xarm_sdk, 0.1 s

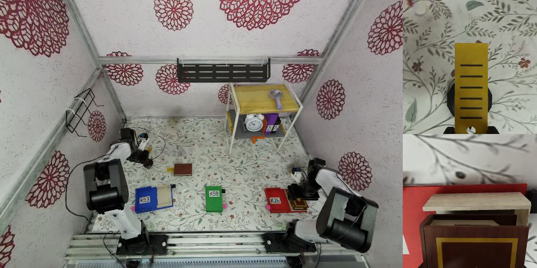R 178 -393 41, 1 0 -100, -2 -100 0, 66. L 385 358 73, 36 -10 -93, -25 -97 1, 23. Camera -122 64 880, 64 -1 -77, -2 -100 0
right.set_servo_cartesian([177.9, -392.5, 40.6, -179.7, -0.4, -1.0])
right.set_gripper_position(606)
left.set_servo_cartesian([385.4, 358.3, 73.4, 179.3, -22.0, -14.0])
left.set_gripper_position(210)

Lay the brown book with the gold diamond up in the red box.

right.set_servo_cartesian([189.6, -393.6, 42.9, -180.0, -1.0, -0.4])
right.set_gripper_position(505)
left.set_servo_cartesian([383.9, 358.1, 62.0, 178.6, -20.3, -13.7])
left.set_gripper_position(108)
